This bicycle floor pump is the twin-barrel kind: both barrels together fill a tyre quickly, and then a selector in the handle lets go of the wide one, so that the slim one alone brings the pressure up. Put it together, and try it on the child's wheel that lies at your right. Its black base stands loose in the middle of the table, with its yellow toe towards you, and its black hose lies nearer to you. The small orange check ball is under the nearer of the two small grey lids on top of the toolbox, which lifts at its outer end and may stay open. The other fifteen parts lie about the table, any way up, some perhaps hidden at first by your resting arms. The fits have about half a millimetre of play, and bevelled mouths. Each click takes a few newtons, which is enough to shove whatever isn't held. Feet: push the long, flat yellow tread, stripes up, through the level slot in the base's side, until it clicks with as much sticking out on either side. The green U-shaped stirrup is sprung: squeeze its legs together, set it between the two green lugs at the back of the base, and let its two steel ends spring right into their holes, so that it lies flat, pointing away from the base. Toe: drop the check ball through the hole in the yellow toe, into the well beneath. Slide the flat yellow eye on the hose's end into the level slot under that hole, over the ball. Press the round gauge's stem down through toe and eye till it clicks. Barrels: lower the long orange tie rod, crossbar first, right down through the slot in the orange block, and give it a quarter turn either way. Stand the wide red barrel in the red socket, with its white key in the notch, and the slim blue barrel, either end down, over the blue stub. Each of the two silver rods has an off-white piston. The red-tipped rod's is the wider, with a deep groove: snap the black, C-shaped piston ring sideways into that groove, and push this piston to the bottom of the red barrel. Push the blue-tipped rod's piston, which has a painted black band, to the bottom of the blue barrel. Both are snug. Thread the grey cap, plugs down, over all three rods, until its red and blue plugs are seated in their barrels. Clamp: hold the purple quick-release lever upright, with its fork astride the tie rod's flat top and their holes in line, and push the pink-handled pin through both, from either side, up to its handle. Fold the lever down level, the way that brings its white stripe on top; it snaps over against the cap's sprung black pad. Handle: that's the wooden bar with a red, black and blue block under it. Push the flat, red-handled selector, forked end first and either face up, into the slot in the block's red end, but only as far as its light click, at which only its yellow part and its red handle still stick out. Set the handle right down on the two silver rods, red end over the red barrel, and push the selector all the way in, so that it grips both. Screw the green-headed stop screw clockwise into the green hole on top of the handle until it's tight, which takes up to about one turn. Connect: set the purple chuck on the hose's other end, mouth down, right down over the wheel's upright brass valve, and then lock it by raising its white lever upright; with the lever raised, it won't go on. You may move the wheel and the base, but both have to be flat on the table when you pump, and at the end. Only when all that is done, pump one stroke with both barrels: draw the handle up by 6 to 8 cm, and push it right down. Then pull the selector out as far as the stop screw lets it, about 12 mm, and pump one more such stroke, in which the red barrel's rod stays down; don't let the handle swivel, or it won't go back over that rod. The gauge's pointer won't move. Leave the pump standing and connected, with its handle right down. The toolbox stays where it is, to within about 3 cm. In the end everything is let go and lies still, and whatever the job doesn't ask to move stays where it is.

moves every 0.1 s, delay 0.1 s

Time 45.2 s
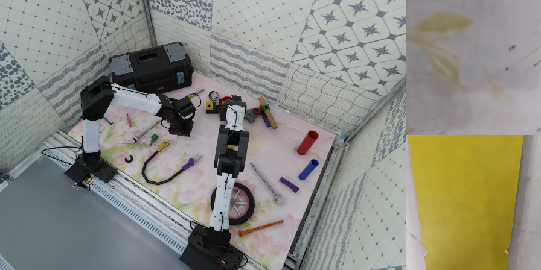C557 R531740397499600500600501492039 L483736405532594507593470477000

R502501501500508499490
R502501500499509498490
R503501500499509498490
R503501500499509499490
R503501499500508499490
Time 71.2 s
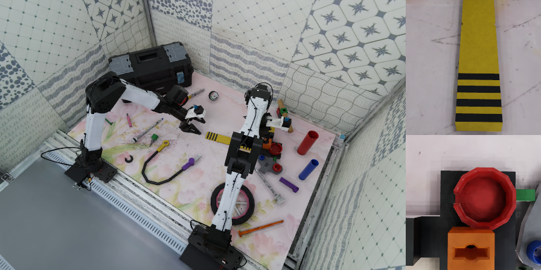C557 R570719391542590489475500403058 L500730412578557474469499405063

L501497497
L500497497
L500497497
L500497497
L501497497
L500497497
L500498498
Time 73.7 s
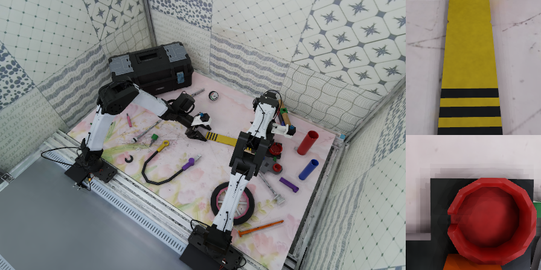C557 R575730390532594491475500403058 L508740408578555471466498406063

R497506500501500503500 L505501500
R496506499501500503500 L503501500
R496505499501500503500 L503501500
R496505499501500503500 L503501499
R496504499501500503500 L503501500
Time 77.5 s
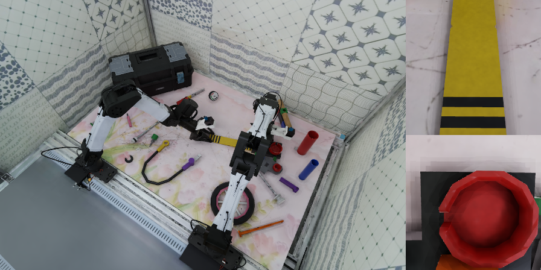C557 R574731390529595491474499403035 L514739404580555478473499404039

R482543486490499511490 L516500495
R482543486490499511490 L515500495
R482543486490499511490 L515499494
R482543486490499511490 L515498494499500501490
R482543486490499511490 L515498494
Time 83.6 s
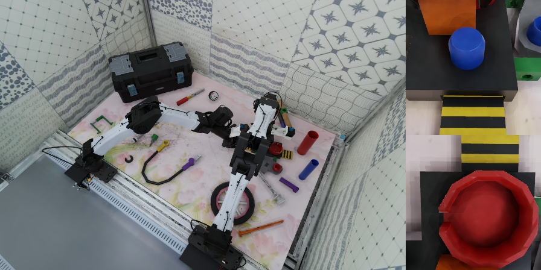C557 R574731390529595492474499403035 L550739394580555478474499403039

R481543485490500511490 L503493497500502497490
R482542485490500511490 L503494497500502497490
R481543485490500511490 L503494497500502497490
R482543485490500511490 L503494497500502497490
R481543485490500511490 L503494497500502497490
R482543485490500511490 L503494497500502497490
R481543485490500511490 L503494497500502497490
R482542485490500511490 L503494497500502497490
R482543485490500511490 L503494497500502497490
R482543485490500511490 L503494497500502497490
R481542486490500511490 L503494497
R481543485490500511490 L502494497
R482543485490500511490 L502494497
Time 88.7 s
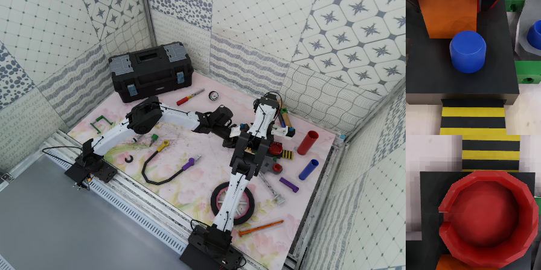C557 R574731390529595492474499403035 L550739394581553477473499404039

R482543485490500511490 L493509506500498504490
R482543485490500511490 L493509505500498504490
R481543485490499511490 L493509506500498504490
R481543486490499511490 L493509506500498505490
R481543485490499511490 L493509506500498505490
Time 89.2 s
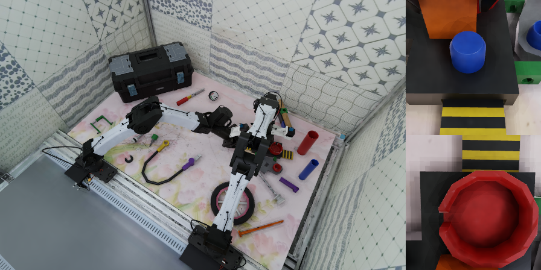C557 R574731390529595492474499403035 L550739394582553477473499404039

R482543485490500511490 L493509506500498505490
R482543485490500511490 L492511506499498505490
R482543485490500511490 L490514506499498505490
R482543485490499511490 L490514506499498505490
R482543485490499511490 L490514506499498506490
R481543485490499511490 L490514506499497506490
R481543486490499511490 L490514506499497507490
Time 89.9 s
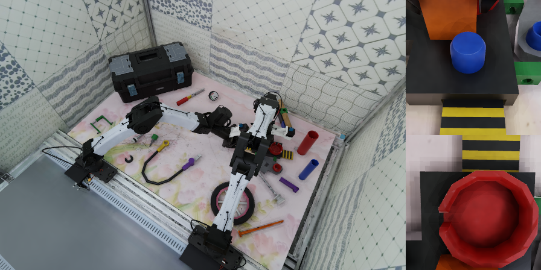C557 R574731390529595492474499403035 L550739394583551476473499404039

R481543486490499511490 L490514506499497507490
R482543485490499511490 L490514506499497507490
R482543485490499511490 L490515506499497507490
R482543485490499511490 L490514506499497507490
R482543485490499511490 L490514506499497507490
R482543485490499511490 L490514506499497507490
R482543485490499511490 L490514506499497507490
R482543486490499511490 L490514506499497507490
R482543486490499511490 L490514506499497508490
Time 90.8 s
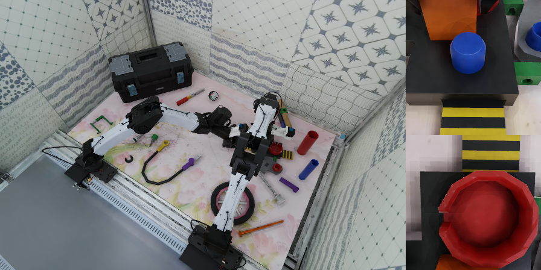C557 R574731390529595492474499403035 L550739394583551476473499404039

R481543486490499511490 L490514506500497508490
R482543486490499511490 L490514506500497508490
R482542485490499511490 L490514506500497508490
R482542485490499511490 L490514506500497508490
R482543485490499511490 L490514506500497508490
R482543485490499511490 L490514505500498508490
R482543486490499511490 L490514504499498507490
R481542486490499511490 L491514503499498507490
R481543486490499511490 L491514503500498507490
R482543485490499511490 L491514503500498507490
R482542485490499511490 L491514503500498507490
R482543485490499511490 L491514503500498507490
R481543486490499511490 L491514503500498507490
R482543485490499511490 L488513503500498507490
R482543485490499511490 L486511504500498507490
R482542485490499511490 L487511504500498506490
R482542486490499511490 L490511503500498506490
R482543485490499511490 L492511502499498506490
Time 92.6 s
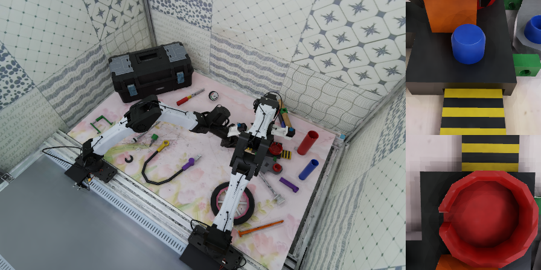C557 R574731390529595492474499403035 L548739395582552476473499404039

R482543485490499511490 L493511502499498506490
R481543485490499511490 L493511502499498506490
R481543486490499511490 L493511502499498505490
R482543485490499511490 L493511502499498505490
R482543485490499511490 L494511502499498505490
R482543485490499511490 L494511502499499505490
R481543486490499511490 L494511502499499505490
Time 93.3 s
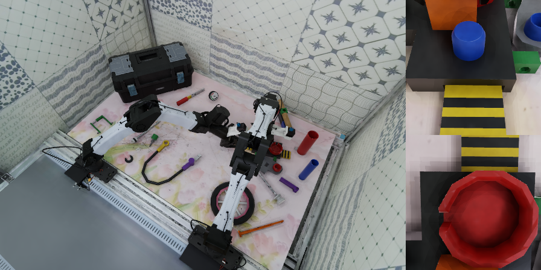C557 R574731390529595492474499403035 L547739395582552476473498404039

R482543485490499511490 L494511502499499505490
R482543485490499511490 L495511502500498505490
R482543485490499511490 L495511502500498505490
R482543486490499511490 L495511502500498505490
R482543486490499511490 L495511501500498505490
R482543485490499511490 L495510501500498505490
R482542486490499511490 L495510502500498505490
R481543486490499511490 L495510502500498505490
R481543486490499511490 L495511501500498505490
R482543485490499511490 L495510501500498505490
R482543485490499511490 L495510501500498505490
R482543485490499511490 L495511501500498505490
R482543485490499511490 L495510502500498505490
R482543485490499511490 L495510502500498505490
R482543485490499511490 L496510501500498505490
R482543486490499511490 L496510502500498505490
R482543485490499511490 L499508499500499503490
R482542486490499511490 L502505496500500501490
R481543486490499511490 L505502495500500500490
R481542486490499511490 L507500495501500499490
R482542485490499511490 L509497495501500497490
R482543485490499511490 L512495495501500496490
R482543485490499511490 L512495495501500496490
R482543485490499511490 L512495495501500496490
R482543485490499511490 L512495495501500496490
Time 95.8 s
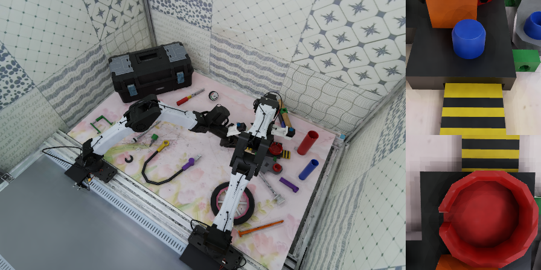C557 R574731390529595492474499403035 L547739395582552476473498404039

R482543485490499511490 L512495495501500496490
R481543486490499511490 L512495495501500495490
R481543486490499511490 L512495495501500495490
R482543485490499511490 L511495495501500495490
R482542485490499511490 L512495495501500495490
R482543485490499511490 L511495495501500495490
R481543486490499511490 L511495495501500495490
R482542485490499511490 L512495495501500495490
R482543485490499511490 L511495495501500495490
R482543485490499511490 L511495495501500495490
R481543486490499511490 L512495495501500495490
R482543485490499511490 L511495495501500495490
R482542485490499511490 L511495495501500495490
R482543485490499511490 L511495495501500495490
R481543486490499511490 L511495495501500495490
R482543486490499511490 L511495495501500495490
R482543485490499511490 L512494494502500495490
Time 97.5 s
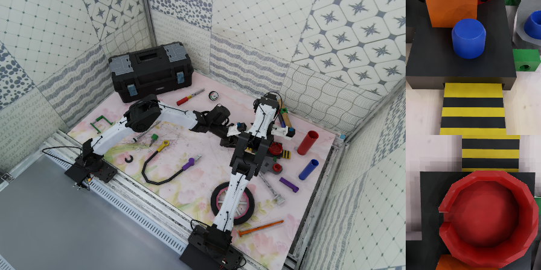C557 R574731390529595492474500403035 L547739395581553476473498404039

R482542485490499511490 L512493494503500495490
R482543485490499511490 L510494494502500495490
R481543485490499511490 L508494495502501495490
R481543485490499511490 L507494496501501495490
R482543485490499511490 L507494496501501495490
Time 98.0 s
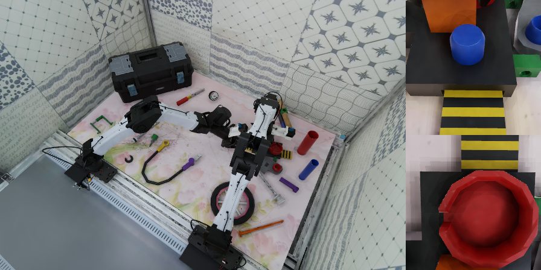C557 R574731390529595492474500404035 L549739394582553477474499404039

R482543485490499511490 L507493496501501495490
R482543485490499511490 L507493496501501495490
R481543485490499511490 L507493496501501495490
R481543485490499511490 L507493496501501495490
R482543485490499511490 L507494496501501495490
R482543485490499511490 L506494496501501496490
R482543485490499511490 L506493496501501496490
R481543485490499511490 L506493496501501496490
R481542485490499511490 L506494497501501496490
R482542485490499511490 L506494496501501496490
R482543485490499511490 L506493497501501496490
R482543485490499511490 L506493496501501496490
R481543485490499511490 L505494497501501496490
R481542485490499511490 L505494497501501496490
R481543485490499511490 L505494497501501496490
R482542485490499511490 L505494497501501496490
R482543485490499511490 L505494497501501496490
R482543485490499511490 L505494497501501496490
R482543485490499511490 L506494497501501496490
R482543485490499511490 L507494496501501497490
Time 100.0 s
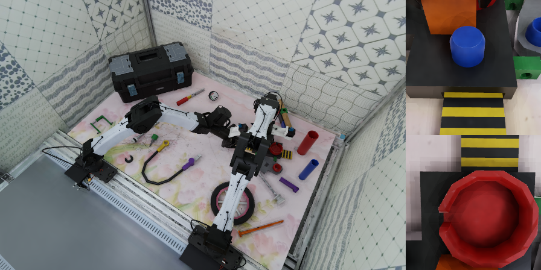C557 R574731390529595492474500403035 L549739394582552477474499403039

R481543485490499511490 L507494496501501497490
R481543485490499511490 L506494497501501497490
R481543485490499511490 L504494497501501497490
R482543485490500511490 L504494497501501497490
R482543485490500511490 L503494497501501497490
R482543485490500511490 L503494497501501497490
R481543485490500511490 L503494497501501497490
R481543485490500511490 L503494497501501497490
R481543485490500511490 L503494497501501497490
R482543485490500511490 L502496499501501498490
R482543485490500511490 L501498501500500499490
R482543485490500511490 L500500503500500500490
R481543485490500511490 L499501504
R482543485490500511490 L499501503500499500524
R482543485490500511490 L499501503500499500524
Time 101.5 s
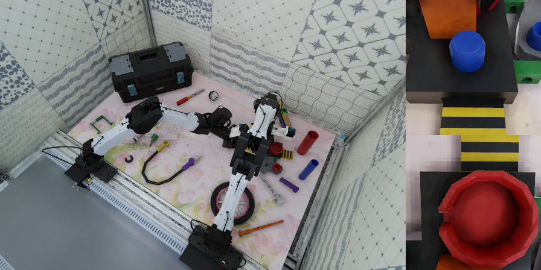C557 R574731390529595492474499403035 L550739394583551477474500403040

R482543485490500511490 L499501503500499500522
R481543485490500511490 L495507507499499504500
R481543485490500511490 L491512515499497506500
R482543485490499511490 L490513519499496507500
R482542485490500511490 L490514520499496507500
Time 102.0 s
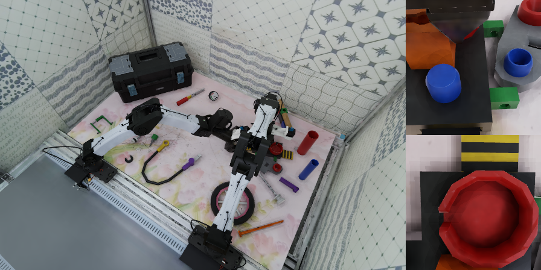C557 R574731390529595492474500403035 L553736390585546475470502404062

R482543485490500511490 L490514520499496507500
R481542485490499511490 L490514520499496507500
R481543485490499511490 L490514520499495507500
R481543485490499511490 L489515520499495508500
R482542485490500511490 L490514517499496507500
R482543485490500511490 L490514516499496507500
R482543485490500511490 L490514516499496507500
R482543485490499511490 L490514515499496507500
R482542485490499511490 L490514515499496507500
R481543485490499511490 L490514515499496507500
R481543485490499511490 L490514515499496507500
R481543485490499511490 L490514515499496507500
R482543485490500511490 L491514513499497507500
R482543485490500511490 L492512509499497506500
R482543485490500511490 L495509503500498505500
R481543485490499511490 L497507500500499503500
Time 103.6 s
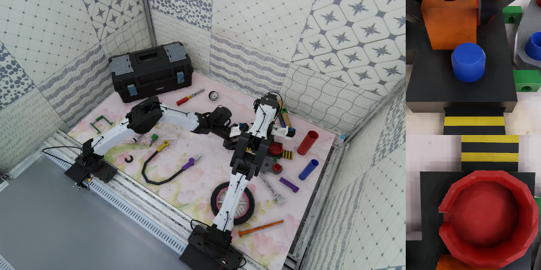C557 R574731390529595492474500403035 L551738395584549477474500404062

R482542485490499511490 L497505499
R482543485490500511490 L498504498
R482543485490500511490 L498505498
R481543485490499511490 L498504499
R481542485490499511490 L498504499
R482543485490499511490 L498504498
R482543485490500511490 L498504499
R482543485490500511490 L498505499
R481543485490499511490 L486497501
R481543485490499511490 L473491504
R482543485490500511490 L463481505499497502526
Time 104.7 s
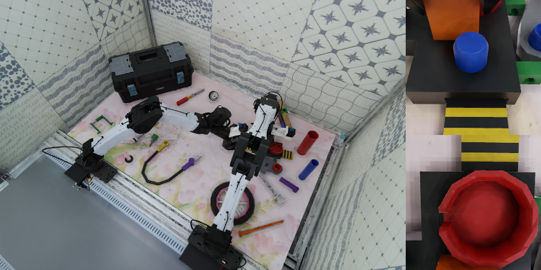C557 R574731390529595492474500403035 L548740394583550477474499404062

R482543485490500511490 L458471507499494503526
R482543485490500511490 L467468508499492501514
R482543485490499511490 L470462508498488499500
R482542485490499511490 L471457508498484497500
R481543485490499511490 L475458507498484496500
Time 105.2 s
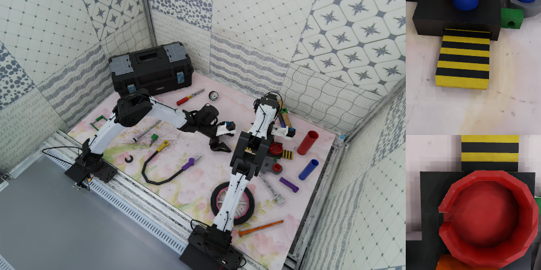C557 R574731390529595492474500403035 L531737395580557482483494402087

R487529489493500508490 L477456509498483495500
R494516493496500505490 L478456512498482495500
R500503497498500501490 L473460511498481497500
R499491498499500501490 L469460512497479497500
R499478499500500500490 L466459512497477497500
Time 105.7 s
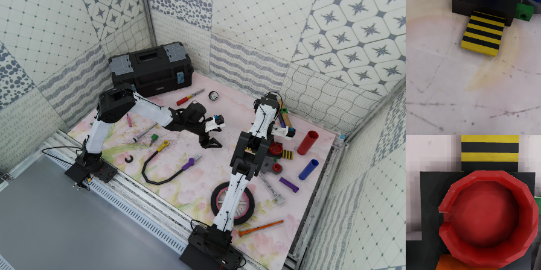C557 R574731390529595492474499403035 L519729398581558497503491400087

R499474499 L471464510497480497500
R490467499 L470467510497479497500
R479466499 L465472508496479499500
R478471497 L467478506497481500500
R468469498501498498490 L465479507497481500500
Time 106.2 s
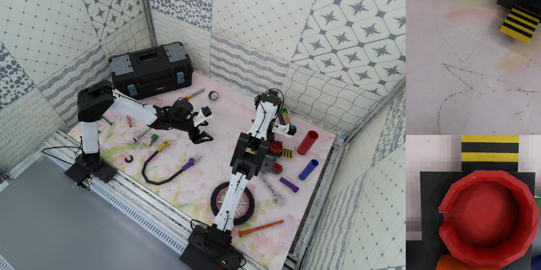C557 R571726389526596489474496403035 L506720402580559513526487404087

R462465499503498497490 L463481508496479500500
R466463498504499496490 L464487506496481501500
R468461500505493496490 L461488507496480502500
R470462501506487496490 L458489507496478502500
R478468500506488496490 L462492506496481502500
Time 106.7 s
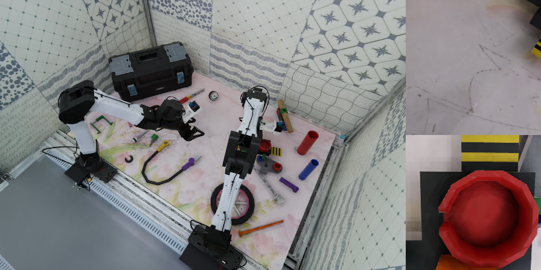C557 R557723389526596489482493402035 L493717404574561528546483413087

R482470505506484496490 L459493506496480502500
R485471510507481496490 L456495507495478502500
R489473509507483496490 L460497506496481502500
R488473508507481496490 L458498507496480502500
R487472509508479496490 L455499509496478503500
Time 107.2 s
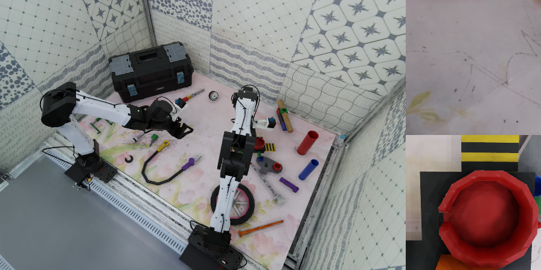C557 R550721389527596493502493400035 L480715406566564539564480426087

R490472509508482497490 L459501508497480503500
R489472511508481497490 L455500508497479503500
R487472513509479497490 L451502509496477503500
R489474511508482497490 L456502507497480503500
R487473511508480497490 L454502508497479504500
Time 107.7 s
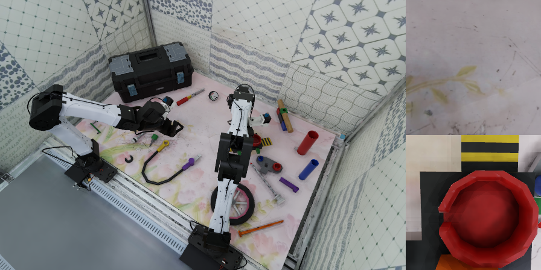C557 R546719390527596500525493403035 L466716408554569549579478443087

R486471512509478497490 L450503509496477504500
R489472511509481497490 L454503508497480504500
R487471511509480497490 L450503508497479504500
R486471514510479498490 L448504508497478505500
R488473512509482498490 L453505507497480505500
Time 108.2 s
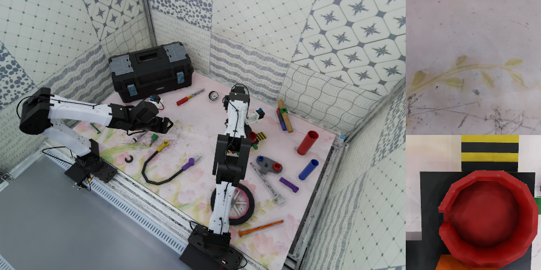C557 R542718391525597506546493412035 L453716410541573555590477462087

R486473513509480498490 L450505507497479505500
R484473513510478498490 L447505507496478506500
R486474512510481498490 L452504506497481505500
R485473513510480498490 L449504505497479506500
R484472515511479498490 L446505504497478506500
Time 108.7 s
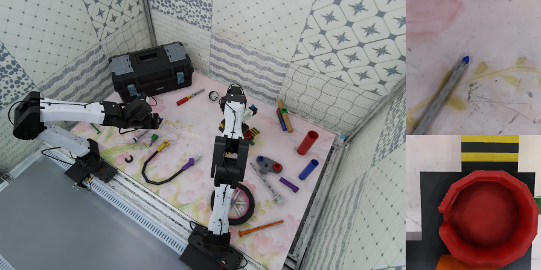C557 R537717392521597510565494424035 L440717413527577558596478485087

R487473514511482498490 L451505503498481506500
R485473514511480499490 L448505503498480507500
R484473515511478499490 L446505503497479507500
R486473515511481499490 L452504503497482507500
R484474515511480499490 L449504502497481507500
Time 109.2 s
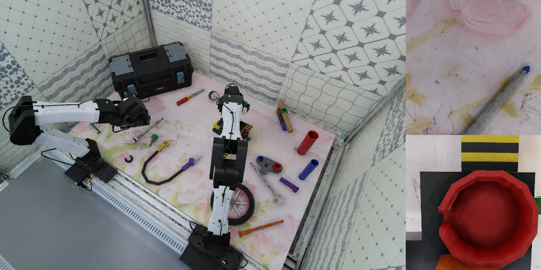C557 R533717394517597515581495441035 L425718416510581558598481509087

R482474516511478499490 L447504501497480507500
R484474514511481499490 L453504500497483506500
R482473515512480500490 L451504499496482507500
R481473515512478500490 L449505498496481507500
R484473515512481500490 L455504497496484506500
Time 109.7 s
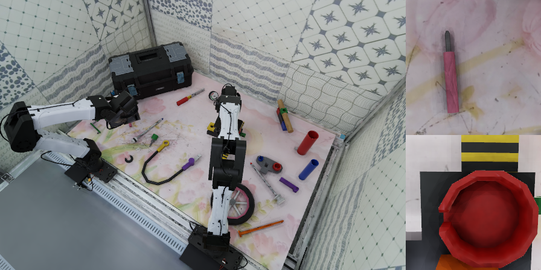C557 R529717395511598518592496461035 L410719418494584554593485532087

R482473516512479500490 L454504496495484506500
R480474516512478500490 L452504496494483506500
R482474515512481500490 L458505495494485506500
R480475515512479501490 L458504494494486506500
R479476515512477501490 L457504494493485506500
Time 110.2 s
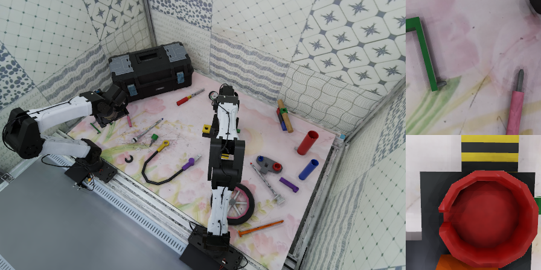C557 R524717397506598521598498483035 L395720420480586548583490554087

R482476515511481501490 L462504494494487505500
R480477515511479502490 L461504494493487505500
R478478516511478502490 L460503495493486505500
R480478516511480502490 L465502495493488505500
R478479517511478502490 L480499496495495504500
